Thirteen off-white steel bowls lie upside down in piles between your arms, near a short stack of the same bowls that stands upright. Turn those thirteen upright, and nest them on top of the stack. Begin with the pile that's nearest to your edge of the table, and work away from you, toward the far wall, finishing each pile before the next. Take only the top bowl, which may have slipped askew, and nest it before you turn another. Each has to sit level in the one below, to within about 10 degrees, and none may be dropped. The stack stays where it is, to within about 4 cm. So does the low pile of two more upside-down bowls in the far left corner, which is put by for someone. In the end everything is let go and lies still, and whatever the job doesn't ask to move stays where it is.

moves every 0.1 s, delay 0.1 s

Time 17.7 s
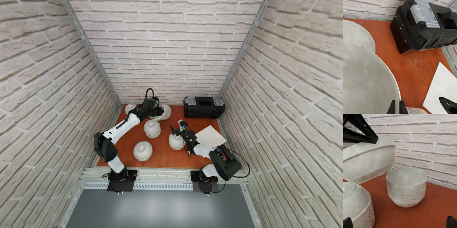C551 R509671366447501585585500553094 L488660390552562558585462464004

R501503498 L502530547517510542497
R501499499 L503518541514507529497
R501497499 L505506538513505518497
R501497499 L502492528511501509497
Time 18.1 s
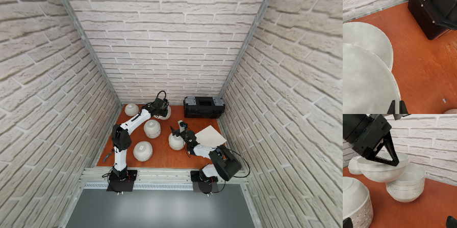C551 R510673366447502585585499553094 L492674400537574556587493452004

R500497499 L499488520509500505497
R500499500 L496486514508498503497
L497485513508498502497
L497484514508498501497
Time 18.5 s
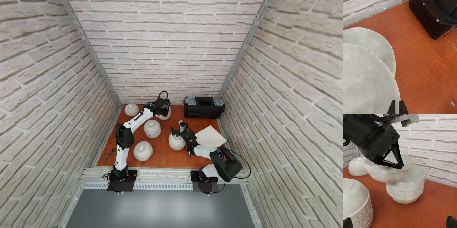C551 R510672366447502585585499553094 L492675401536574556586496450004

L497484514508497501497
L498484513508498501497
L498485511507498500497
L499488509506499499497
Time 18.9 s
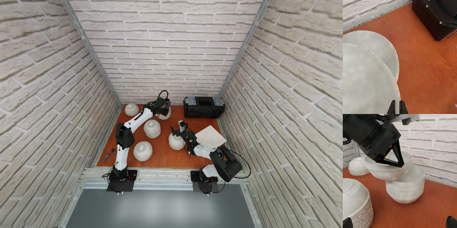C551 R510672366447502585585499553094 L491673403534573559587500451004

L500491506504499499497
L501493505503500498497
L501495503
L501496502
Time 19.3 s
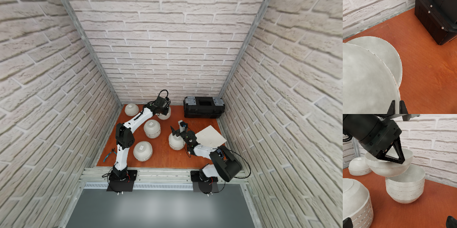C551 R510672366447502585585499553094 L491672405533571562587501451004

L502497500
L501499499
hold
hold
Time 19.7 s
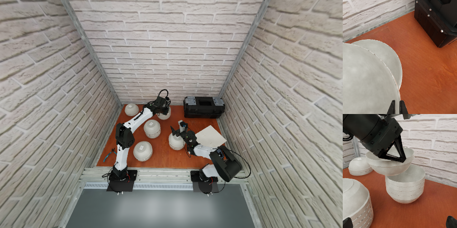C551 R510672366447502585585499553094 L492671405534570562587501451004

L501500498
L501500498
L501500498
hold
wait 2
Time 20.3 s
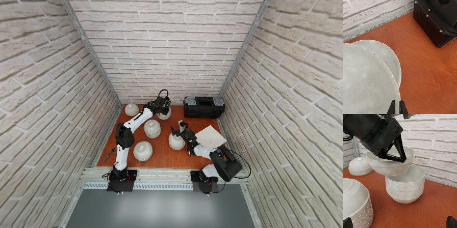C551 R510672366447502585585499553094 L492671405535570562587500451004

R484510491493496494500 L503508507498499501497
R469520482486492488500 L508516515496499502497
R449521465483483484500 L515522527496499501497
R440516454483478482500 L518532532495499501497
R441518443484474481500 L513542524495499501497
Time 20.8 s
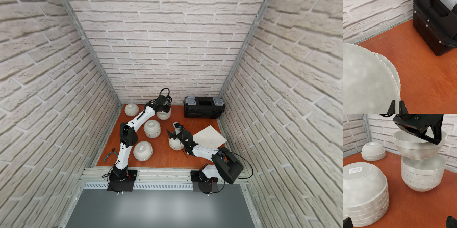C551 R496677357436520574576498566094 L498672413536568564587500451004

R445523435484472479500 L507544515495499501497
R452526430485472479500 L500540505495498501497
R456525426487472480500 L498533504496498500497
R461527430490473484500 L497537500494498501497
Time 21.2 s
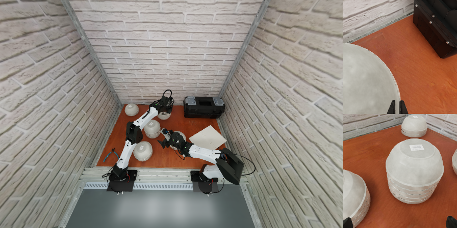C551 R478683335423542549553497585094 L500682416535571561587499450004

R464532434491475486500 L495540497492498502497
R472537451494481489500 L494542493490498503497
R477533465496486494500 L493547489488498505497
R485526480498492497500 L494543489488499505497
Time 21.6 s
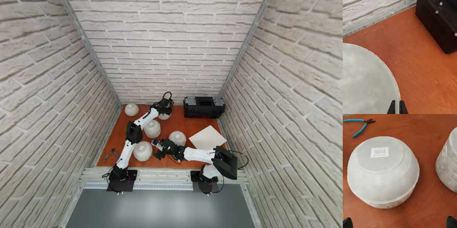C551 R469696318423557527532499595094 L499687416535572560587499451004

R490522488499495499500 L494542489488499505497
R493512492500497501500 L494541489488499505497
R496506494 L494541489488499505497
R496499495501498502500 L494541489488499505497
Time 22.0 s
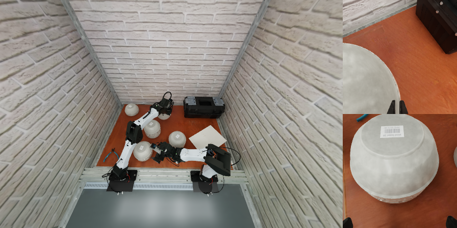C551 R467702315424560524530500595094 L499687416534572560587499451004

R496497496501498502500 L494541489488499505497
R497498496 L494541489488499505497
R497499496 L494540489489499504497
R497499497 L494540489489499505497
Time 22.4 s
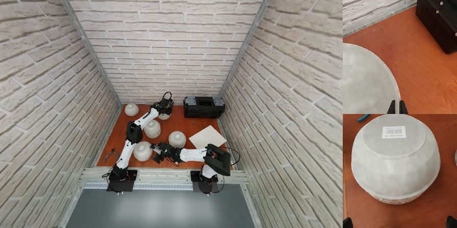C551 R467701315423559524530499596094 L499687416534572560587499451004

R499500498 L494540489489499505497
L494540489489499505497
R501502499 L494540489488499505497
R500502499 L494540489489499505497
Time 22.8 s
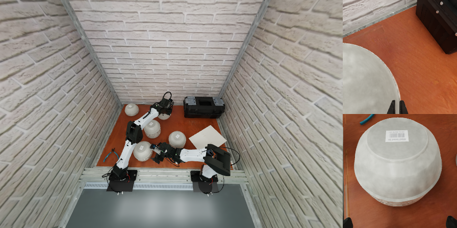C551 R466701315422558524529499596094 L499687416534572560587499451004

L494540489489499504497
L494540489489499505497
L494540488489499505497
L494540488488499505497
L494540488488499505497
L494514489493499503521
L494488490497500502521
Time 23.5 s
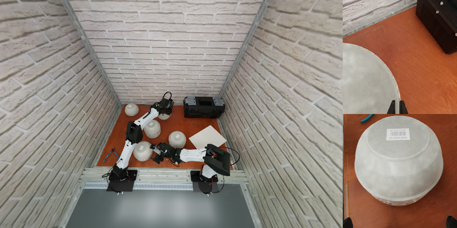C551 R466701315422558524528499596094 L499687416534573560587498451008

L488471480496501502516
L485451473497502501500
L463442471495501500500
L441436469493500499500
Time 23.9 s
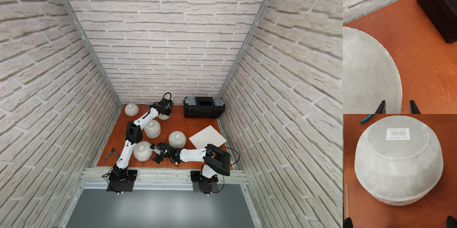C551 R466701315422558524528499596094 L495686410532579553587498451024

L421450474490497498500
L411475476486495499500
L414504471482495499500
L422520464479496499500
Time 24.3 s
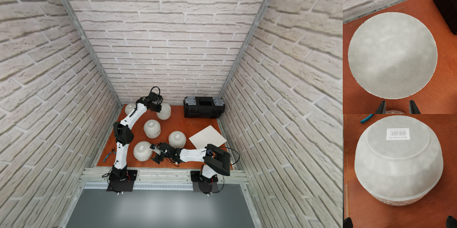C551 R466701315422558524528499596094 L467675407529583547591491460024

L430522455478496496500
L434514452480495493500
L438509446482494490500
L442508442483493488500
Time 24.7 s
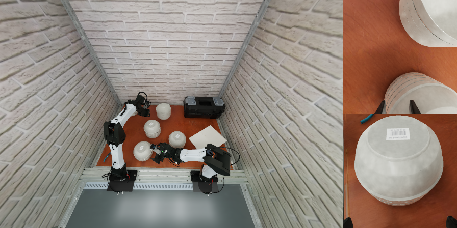C551 R466701315422558524528499596094 L442688395528592528594479474024

L449510435483492485500
L456512432483491483500
L465513427484489480500
L472513425485488478500
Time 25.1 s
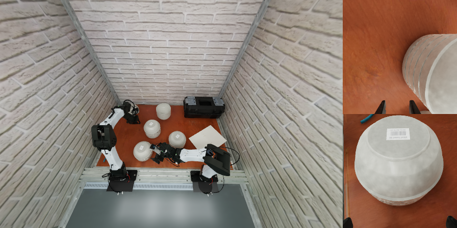C551 R466701315422558524528499596094 L422697375538591514592462495024

R504504499499500498500 L482513421487485476500
R507510498498500495500 L490512422488483474500
R508520498495500484500 L502513424491481473500
R509530499492501474500 L510514430493479473500
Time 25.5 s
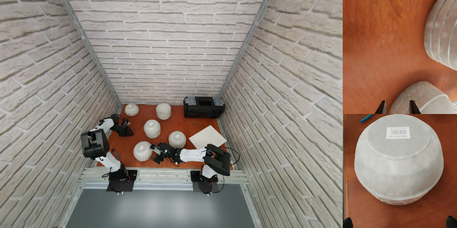C551 R467703314424561523528500596094 L414706349556583508579444523024

R496529504492501473500 L517513442496482477500
R486525508493501475500 L520512456498484481500
R483520508496501482500 L520508472500490487500
R482515508499501489500 L519506480500494491500
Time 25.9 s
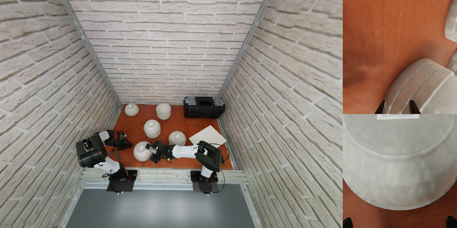C551 R460710316439577516528501596094 L418714330569571513561433542024

R492509504500501494500 L513500491501497494500
R498503504501501496500 L508495496501498496500
R501499504 L506492498501498497500
R501497504 L506492497500499497500
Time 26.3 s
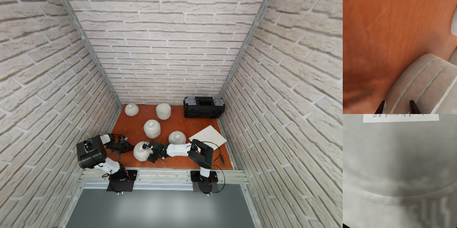C551 R459713316442580515527501596094 L420715329570570515559432543024

R500497504 L506492496500499497500
R500498504 L506492496500499497500
R500498503 L506493495499499497500
R501499502 L506495495498499497500
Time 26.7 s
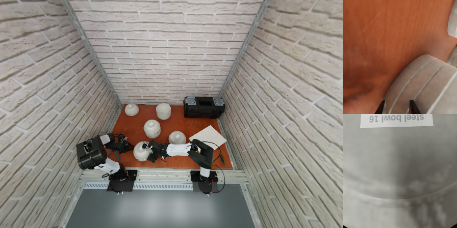C551 R458712317443580517528500596094 L420714329570569517559431542024

L505497495498500497500
L503499496
L501500498
hold
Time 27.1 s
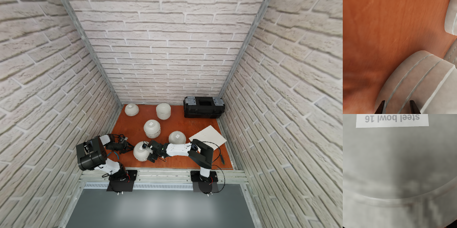C551 R459713317444581517528499596094 L422713328572568516556430544024

hold
hold
R492494500501499505500 L503501499500503500500
R484488501502499508500 L507501499500505500500
R475477504505499514500 L513498491496504497500
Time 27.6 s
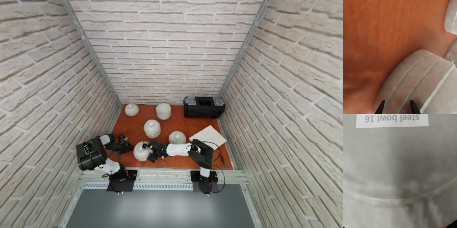C551 R458712317443580518528499596094 L422713328572568515557430543024

R468468507506499518500 L518495485492503493500
R459453509508498524500 L523491478489503489500
R449438512510498530500 L529488471485503486500
R450439512510498529500 L528488471485502486500
R450439512510498529500 L528488472485502486500
R450439512510498529500 L528488472485502486500
R450439512510498529500 L528488472485502486500
R450439512510498529500 L528488472485502486500
R450439512510498529500 L528488472485502486500
R450439512510498529500 L528488472485502486500
R450439512510498529500 L528488472485502486500
R448428511511493533500 L531479467482497484500
R447418510512488536500 L534470462479491481500
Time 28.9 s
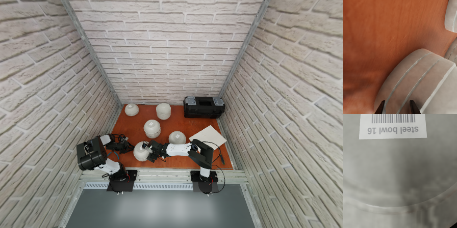C551 R458712317443580518528499596094 L422713328572568515557430542024

R448401510516484544500 L535458462480486481500
R448385510520481552500 L537449462480483480500
R455371509524482561500 L539443469484483480500
R459359509527484568500 L538442476487484481500
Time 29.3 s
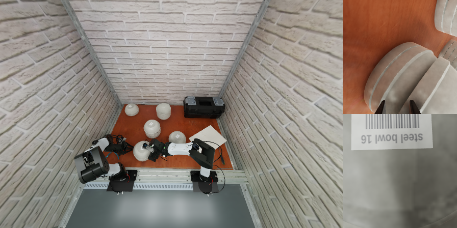C551 R459710318436576514519498598094 L424703325568569526552430549024

R465354508527485571500 L535447485492486482500
R472349506527486575500 L532452493496488484500
R480345505527486578500 L531457497497490484500
R489342502528485580500 L531459499497490484500
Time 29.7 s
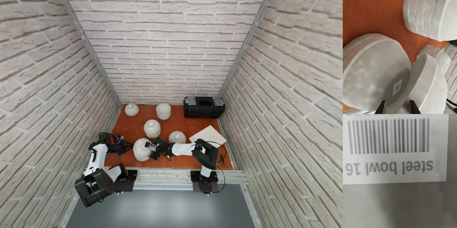C551 R459707321426565517519496598094 L429689325566563540542424550024

R496342502527485582500 L528462503498490486500
R503342501527485583500 L524465508499488489500
R511340502526485583500 L524470512499488489500
R520339502525485583500 L523475516499488487500
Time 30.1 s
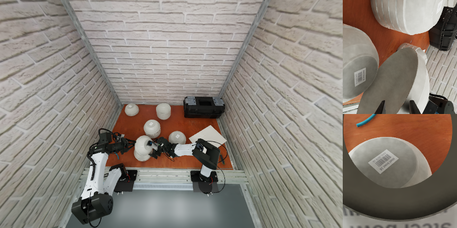C551 R459703324417552519520496598094 L437676327568554549532417546024

R527338502524485581500 L524477518499488485500
R534338501523484578500 L525479519499488484500
R539334500523484576500 L526483520499488483500
R543330500523484574500 L525485522498488483500
